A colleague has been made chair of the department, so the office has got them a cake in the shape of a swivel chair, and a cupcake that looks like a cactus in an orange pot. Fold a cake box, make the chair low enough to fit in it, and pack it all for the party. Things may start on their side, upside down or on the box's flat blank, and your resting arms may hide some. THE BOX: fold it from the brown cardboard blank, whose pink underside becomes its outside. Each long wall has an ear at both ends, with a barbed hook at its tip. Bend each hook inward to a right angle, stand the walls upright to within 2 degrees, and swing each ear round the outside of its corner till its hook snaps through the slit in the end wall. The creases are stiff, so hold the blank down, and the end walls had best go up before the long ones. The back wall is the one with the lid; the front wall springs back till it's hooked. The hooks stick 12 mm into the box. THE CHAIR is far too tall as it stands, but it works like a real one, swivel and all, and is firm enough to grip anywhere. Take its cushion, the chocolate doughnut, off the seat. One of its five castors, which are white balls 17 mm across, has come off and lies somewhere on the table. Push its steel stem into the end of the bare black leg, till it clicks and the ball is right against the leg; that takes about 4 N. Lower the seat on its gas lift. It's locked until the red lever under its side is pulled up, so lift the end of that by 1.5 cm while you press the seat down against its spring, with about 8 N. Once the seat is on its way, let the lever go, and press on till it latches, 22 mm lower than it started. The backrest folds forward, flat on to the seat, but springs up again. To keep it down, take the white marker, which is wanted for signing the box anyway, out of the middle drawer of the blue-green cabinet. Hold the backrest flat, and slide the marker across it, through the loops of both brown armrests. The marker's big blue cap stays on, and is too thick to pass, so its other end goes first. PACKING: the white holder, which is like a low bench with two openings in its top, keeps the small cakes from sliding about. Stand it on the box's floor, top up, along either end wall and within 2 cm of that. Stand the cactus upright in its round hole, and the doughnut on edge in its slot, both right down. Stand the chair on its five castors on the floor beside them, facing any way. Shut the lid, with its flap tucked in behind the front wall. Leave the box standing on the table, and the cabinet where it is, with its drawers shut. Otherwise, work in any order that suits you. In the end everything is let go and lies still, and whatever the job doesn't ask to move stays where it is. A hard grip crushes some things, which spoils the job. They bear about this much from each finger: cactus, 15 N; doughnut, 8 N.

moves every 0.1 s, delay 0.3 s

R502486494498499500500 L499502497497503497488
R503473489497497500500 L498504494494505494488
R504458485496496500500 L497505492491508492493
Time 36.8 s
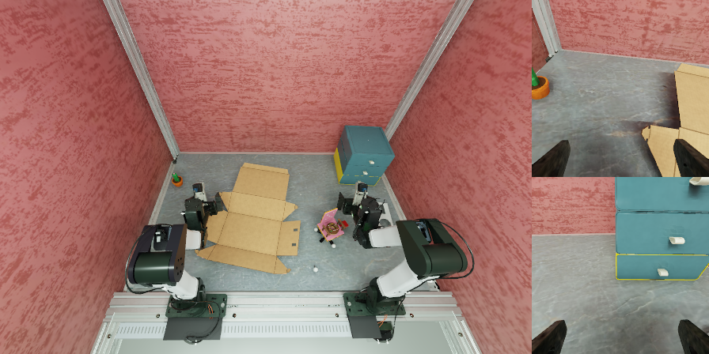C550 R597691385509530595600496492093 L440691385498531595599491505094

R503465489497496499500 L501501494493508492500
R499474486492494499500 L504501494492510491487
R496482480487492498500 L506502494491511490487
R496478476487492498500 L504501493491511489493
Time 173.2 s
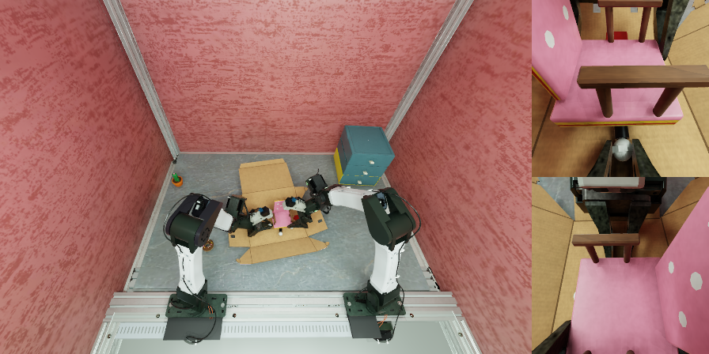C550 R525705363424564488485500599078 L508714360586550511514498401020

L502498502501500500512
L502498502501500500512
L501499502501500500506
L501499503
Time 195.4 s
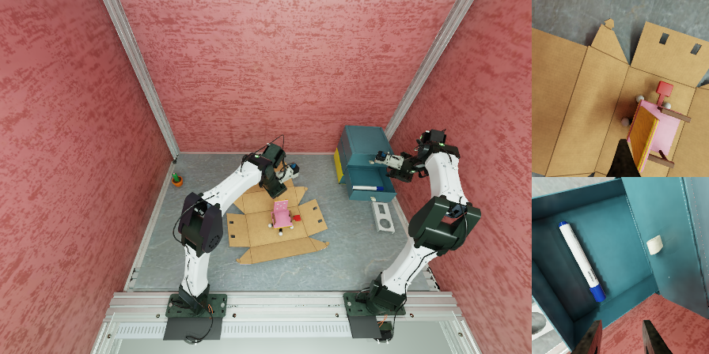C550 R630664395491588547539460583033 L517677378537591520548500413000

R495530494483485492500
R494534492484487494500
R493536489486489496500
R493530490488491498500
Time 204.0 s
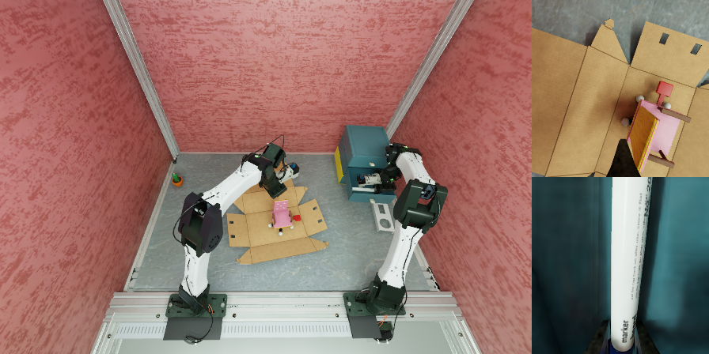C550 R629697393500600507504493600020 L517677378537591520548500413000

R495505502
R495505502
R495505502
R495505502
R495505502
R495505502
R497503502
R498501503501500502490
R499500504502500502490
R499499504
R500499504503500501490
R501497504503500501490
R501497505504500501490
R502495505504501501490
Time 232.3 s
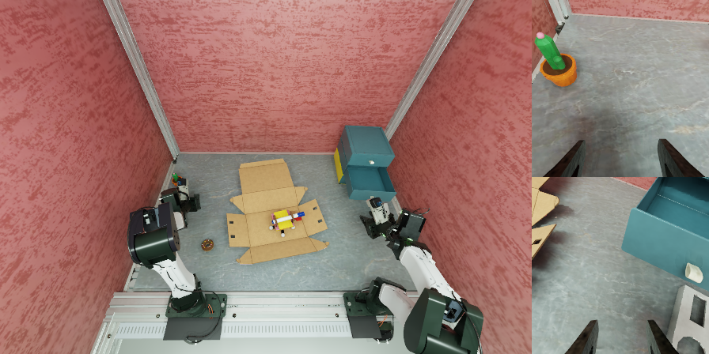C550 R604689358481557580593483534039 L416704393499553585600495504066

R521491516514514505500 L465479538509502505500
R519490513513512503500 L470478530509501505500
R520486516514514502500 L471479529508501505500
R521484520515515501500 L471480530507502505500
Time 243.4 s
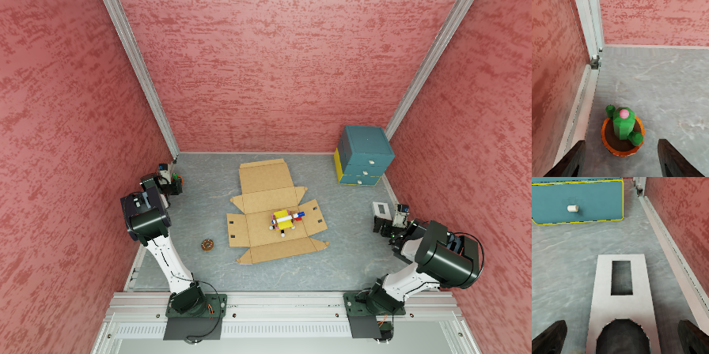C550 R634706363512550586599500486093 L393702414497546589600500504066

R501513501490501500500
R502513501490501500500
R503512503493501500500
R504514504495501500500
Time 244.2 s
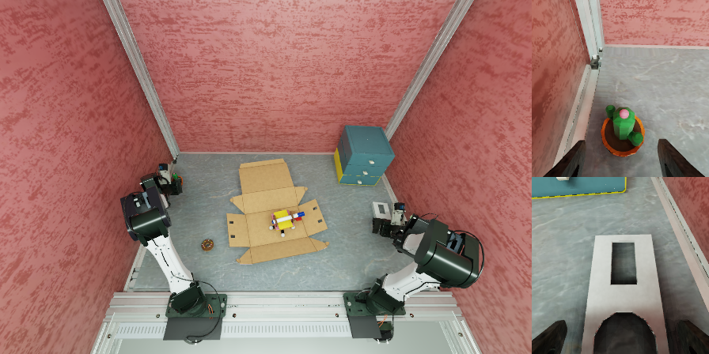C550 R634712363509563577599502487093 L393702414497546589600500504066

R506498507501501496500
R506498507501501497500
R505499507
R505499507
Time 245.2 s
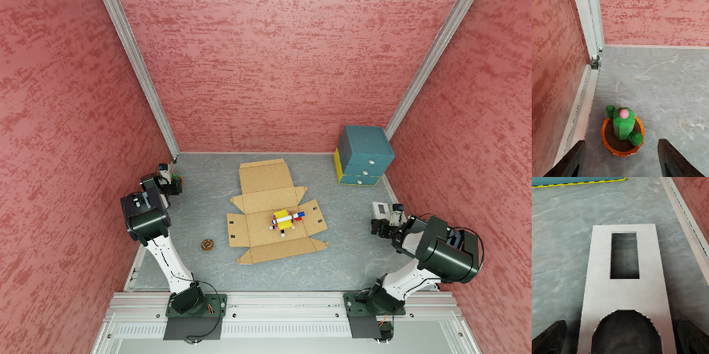C550 R634714363509565576599502487093 L393702414497546589600500504066

R504499505
R504499505
R504499504
R503499503
R501499502
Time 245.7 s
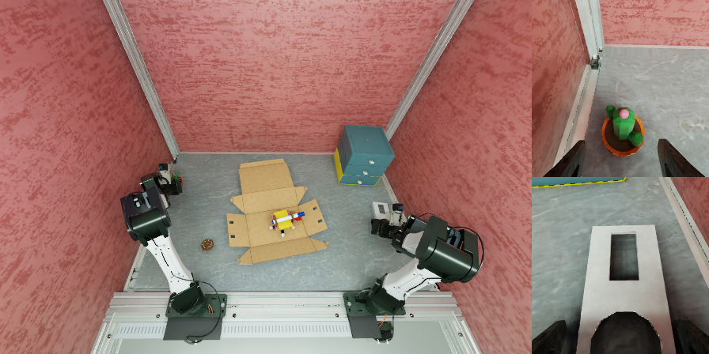C550 R634714363509565576599501487093 L393702414497546589600500504066

hold
hold
hold
hold
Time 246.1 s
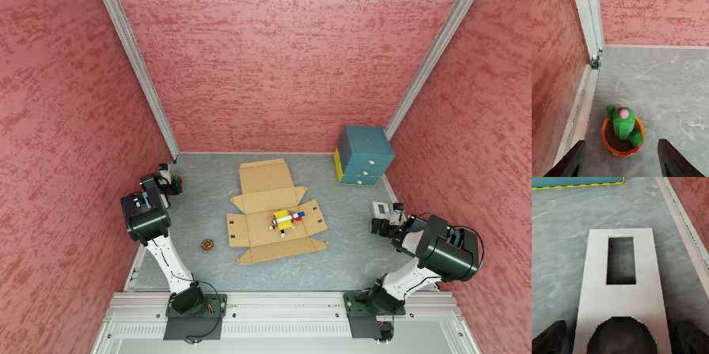C550 R635714364510564576599500487093 L393702414497546589600500504066

R501500501500500500465
R501500501500500500465
R501500500500500500481
R500500500500500500493
R500500500500500500492
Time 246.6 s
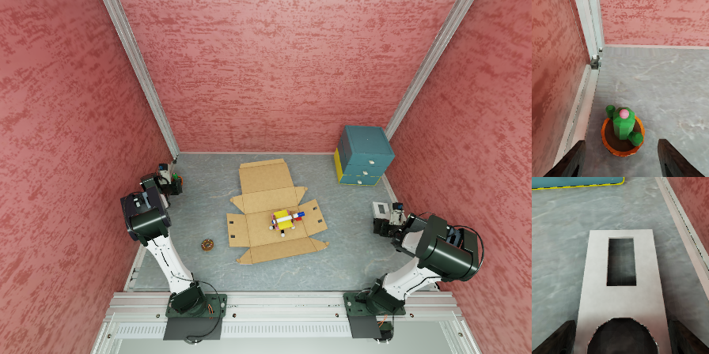C550 R635713364510564576599500487071 L393702414497546589600500504066

R500500500500500500492
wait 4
R498488500
R495476499
R479466497
R465461495501498500490
R456470491499498502490
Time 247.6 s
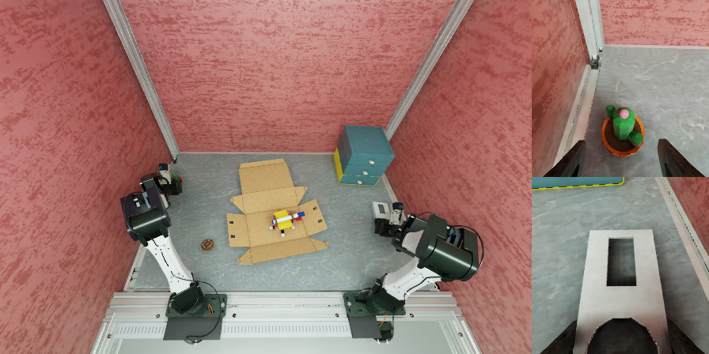C550 R635713364510565576599500487066 L393702414497546589600500504066

R456485484495500504490
R458497479492501506490
R472505480492503505490
R474503481493503504490
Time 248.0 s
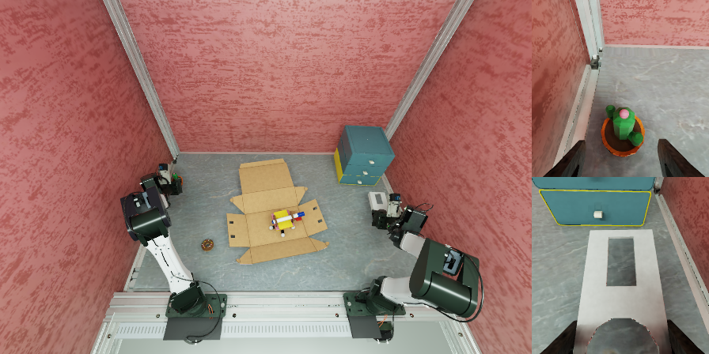C550 R626698367509558581600495492066 L393702414497546589600500504066

R472500482494503504490
R464494483495502503490
R475495485496503503490
R477495486495504502490
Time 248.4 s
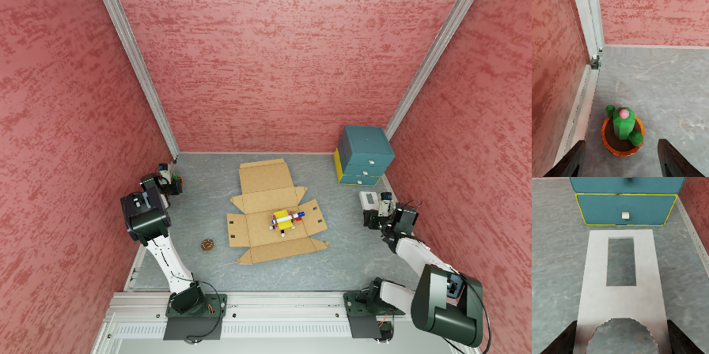C550 R613693364506561579600497495066 L393702414497546589600500504066

R477493487495504502490
R469485488497502501490
R479483492500503501490
R481484492500505501490
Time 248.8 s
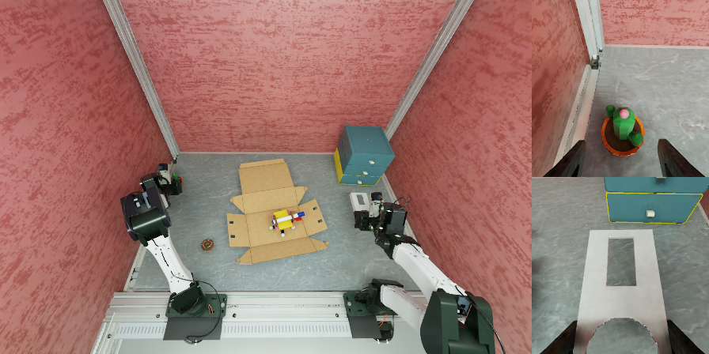C550 R603691362502562578600499498066 L393702414497546589600500504066

R478486492498505501490
R469484491498504501490
R481485494500505501490
R483488494500506500490
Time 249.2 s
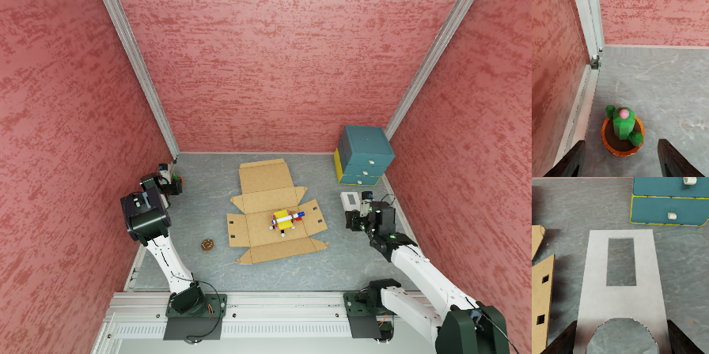C550 R590687359499564577600500502066 L393702414497546589600500504066

R481493494499506500490
R469491494499504500490
R481491497500505500490
R483492497501506500490
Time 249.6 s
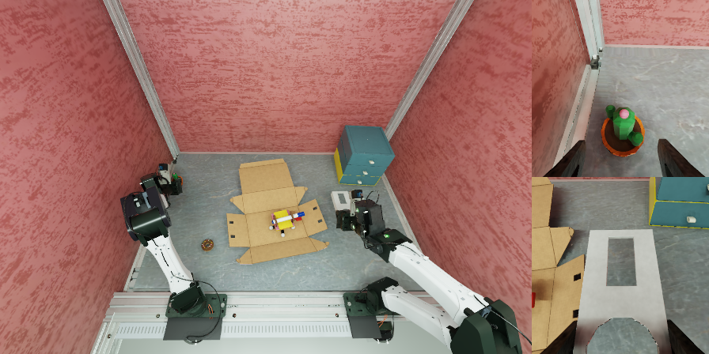C550 R579683358496564577600500504066 L393702414497546589600500504066

R480495497501506500490
R469495496501504500490
R478495498501505500490
R481494500502506500490
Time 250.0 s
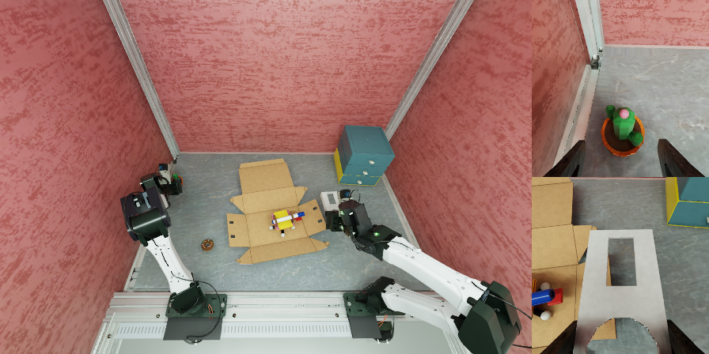C550 R568681356495565576600500507066 L393702414497546589600500504066

R478494500502506500490
R468495499502504500490
R478495499502504500490
R480494500502505500490
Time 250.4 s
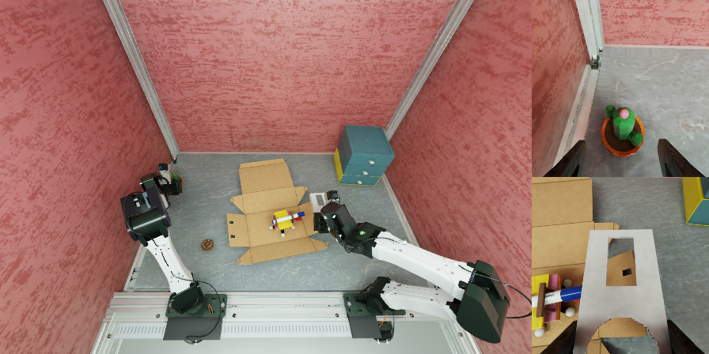C550 R556681355493565575600500509066 L393702414497546589600500504066

R478493500502505500490
R467494499502503500490
R478495499502503499490
R480496500502504499490
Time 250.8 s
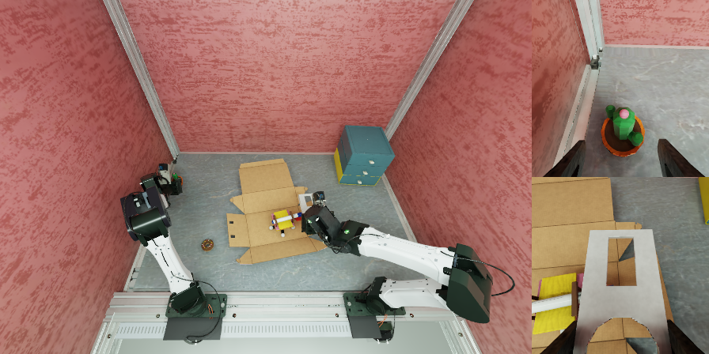C550 R545681354492565575599501510066 L393702414497546589600500504066

R478496500502504498490
R468495499502503498490
R478496499501503498490
R480496500501503498490
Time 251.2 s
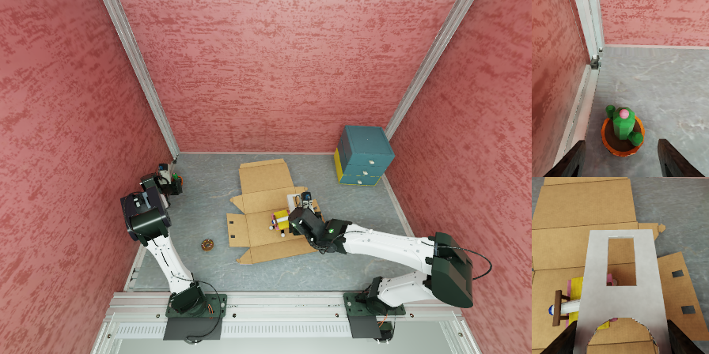C550 R533681354490565575599502512066 L393702414497546589600500504066

R479497500502503498490
R469497499502502498490
R479498498502502498490
R480497499502503497490
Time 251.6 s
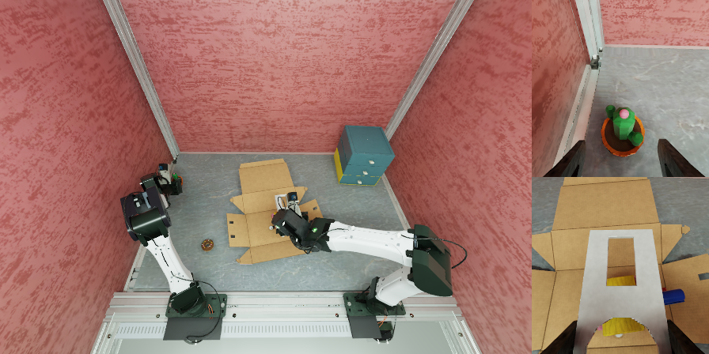C550 R522680353488565575599503514066 L393702414497546589600500504066

R479496500502503497490
R468496500502502497490
R479499499501502497490
R481502499501502496490
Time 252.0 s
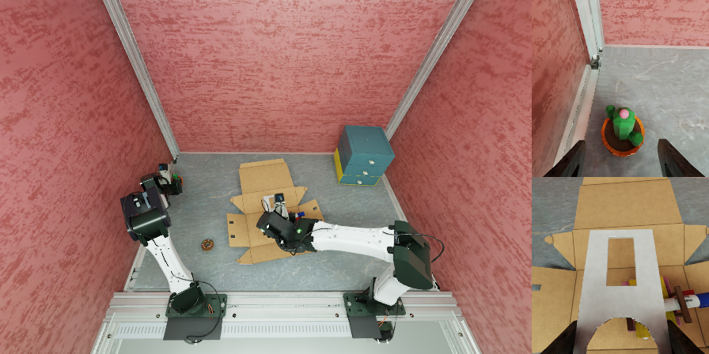C550 R511681352486565575599503516066 L393702414497546589600500504066

R480503500502502496490
R475503501502502496490
R483517500502501496490
R494530501502502496490
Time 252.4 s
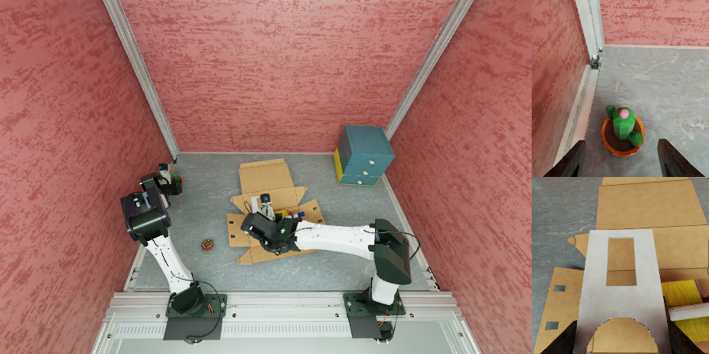C550 R498680351484565574598504518066 L393702414497546589600500504066

R506540504502503496490
R510544506502503497490
R511540506502503497490
R509525507503503499490
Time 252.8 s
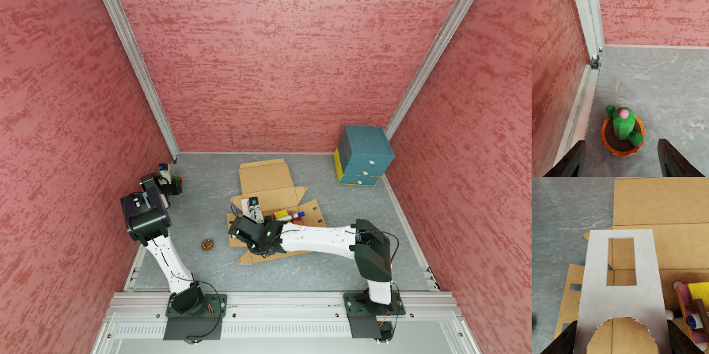C550 R490686350483565574598503520066 L393702414497546589600500504066

R507518507503502500490
R508515507503502500490
R509517506503502499490
R510517506502502498490
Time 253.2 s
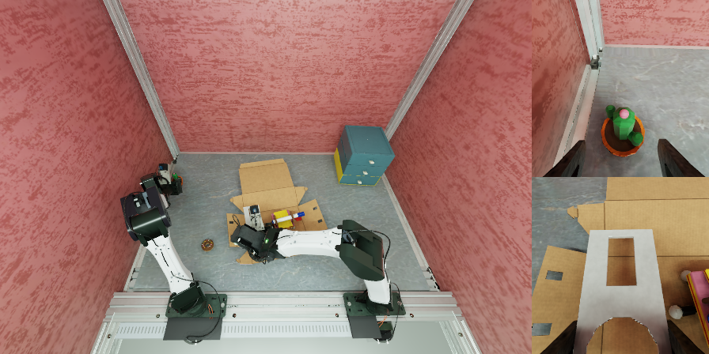C550 R491698350484566573598501520066 L393702414497546589600500504066

R511516506502502497490
R511515506502502497490
R511514506502502496490
R512515506502502496490
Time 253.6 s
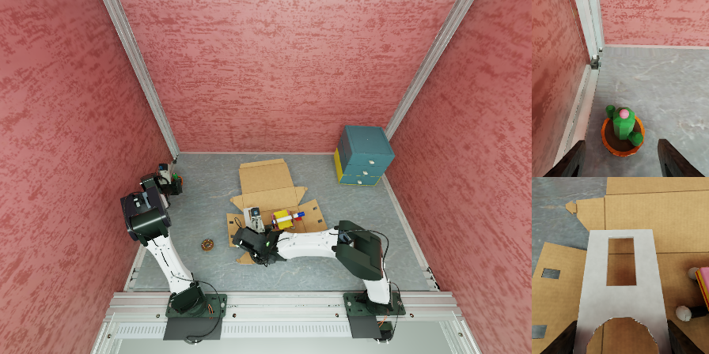C550 R491701350483565574598504520066 L393702414497546589600500504066

R513515506502502496490
R513512506501503496490
R512509506501503496490
R511506506501503496490
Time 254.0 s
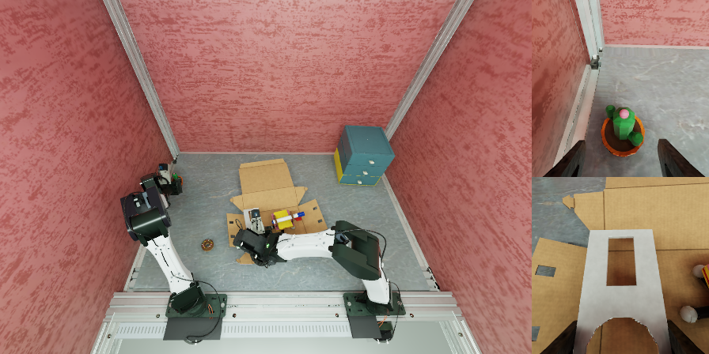C550 R491704350482565574598504520066 L393702414497546589600500504066

R510505505502502497490
R510504505502502497490
R511505505502502497490
R512505505501503496490
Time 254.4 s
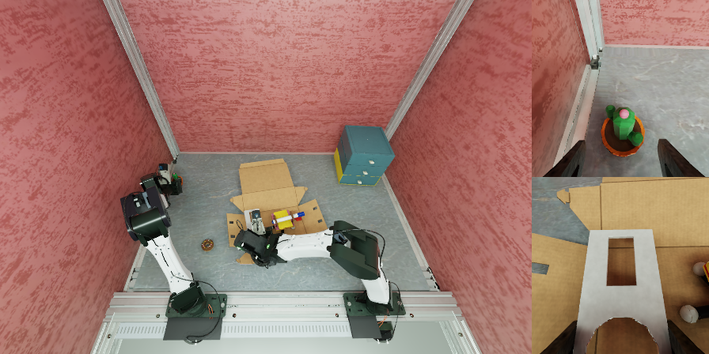C550 R492706350482565574598504520066 L393702414497546589600500504066

R512505505501503495490
R512505505501503495490
R512505505501503495490
R512505505501503495490
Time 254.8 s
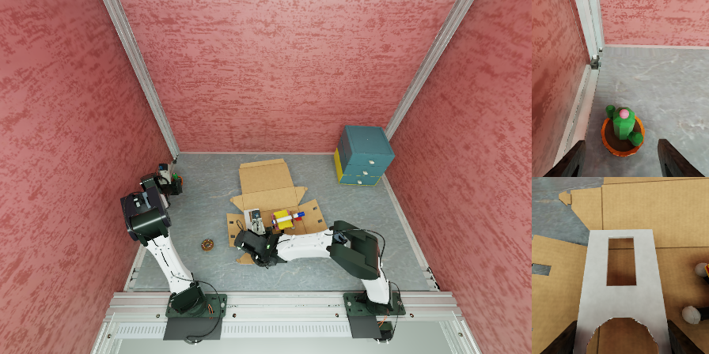C550 R491705351482564574598505520066 L393702414497546589600500504066

R512505505501503496490
R512505505501503496490
R511504504501502496490
R511504503501502496490
R510504503501502496490
R510504503501502496490
R510504503501502496490
R510504503501502496490
R510504503501502496490
R510504503501502496490
R508504502501501496490
R506504500
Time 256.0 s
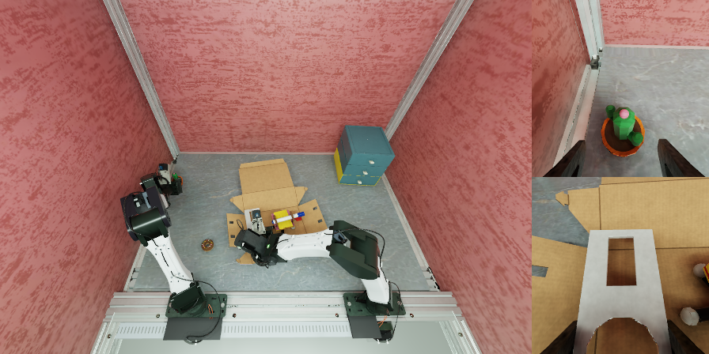C550 R492706351483564575598504519066 L393702414497546589600500504066

R504503499
R503502499
R502501499
R502501499
